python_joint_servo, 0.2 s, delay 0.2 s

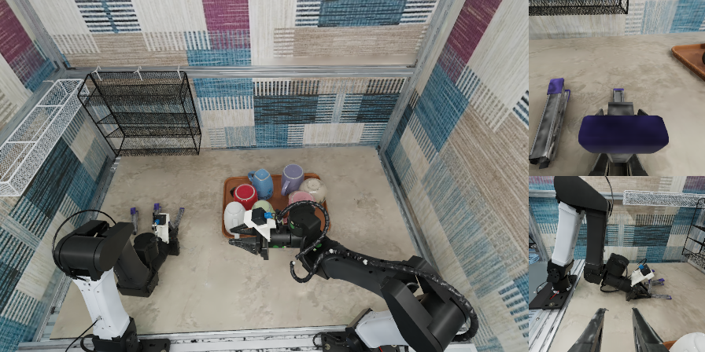R joints 37 78 34 39 -49 -5, 219 16 231, 7 100 -6, 100 -7 0, 28. L joints -7 113 15 75 1 0, 367 254 12, 90 -14 -40, -15 -99 1, 16. Camera -123 -58 883, 64 -1 -77, -3 -100 -2
right.servo_j([0.641, 1.358, 0.588, 0.677, -0.849, -0.089])
right.gripper.move(0.028)
left.servo_j([-0.124, 1.981, 0.263, 1.313, 0.023, 0.007])
left.gripper.move(0.016)

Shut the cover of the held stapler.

left.servo_j([-0.124, 1.982, 0.273, 1.303, 0.031, 0.011])
left.gripper.move(0.000)
